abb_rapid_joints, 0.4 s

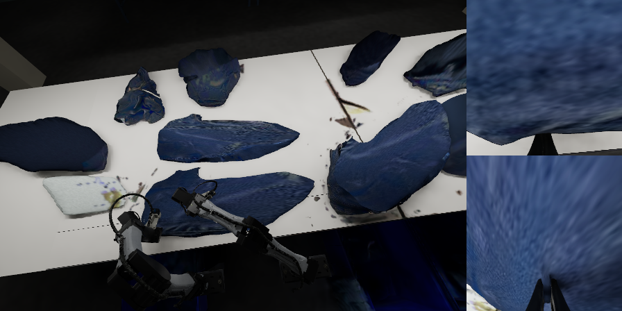R joints 55 149 135 -54 2 118, 345 245 33, 25 27 -93, -85 -39 -34, 9. L joints 42 103 60 -48 -2 52, 220 431 19, -3 2 -100, -18 -98 -1, 0. Camera 119 14 967, 45 -1 -89, -13 -99 -6
T_ROB_R: MoveAbsJ [54.8,149.4,135.0,-54.2,2.4,118.1], vmax, fine, tool0;
T_ROB_R: g_MoveTo 9.1;
T_ROB_L: MoveAbsJ [41.6,103.0,60.0,-47.6,-1.6,52.1], vmax, fine, tool0;
T_ROB_L: g_MoveTo 0.0;

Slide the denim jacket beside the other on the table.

T_ROB_R: MoveAbsJ [55.2,150.2,136.3,-53.0,2.7,117.5], vmax, fine, tool0;
T_ROB_R: g_MoveTo 0.0;
T_ROB_L: MoveAbsJ [39.8,104.9,62.7,-48.5,-0.3,50.2], vmax, fine, tool0;
